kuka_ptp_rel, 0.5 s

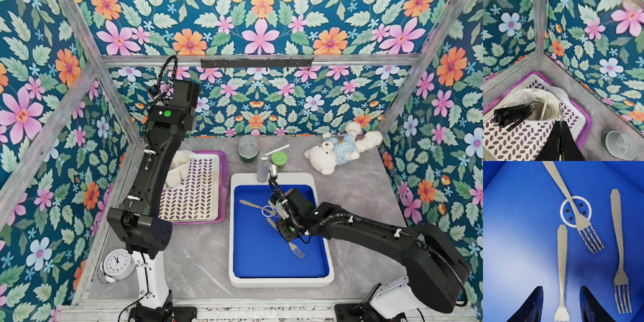R joints 43 87 53 -30 3 7, 261 -73 72, 34 25 -91, 59 -81 0, 37. L joints -13 113 134 -67 -34 -45, 490 283 346, 68 41 -61, 63 -76 19, 2. Camera -109 70 892, 63 0 -78, -1 -100 -1

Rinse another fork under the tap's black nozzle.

R: PTP_REL {A1 -0.10, A2 0.06, A3 0.17, A4 -0.18, A5 -0.04, A6 0.13}
R: GRIP(38.0)
L: PTP_REL {A1 -0.06, A2 0.45, A3 0.87, A4 -0.65, A5 -0.06, A6 0.06}
L: GRIP(0.6)
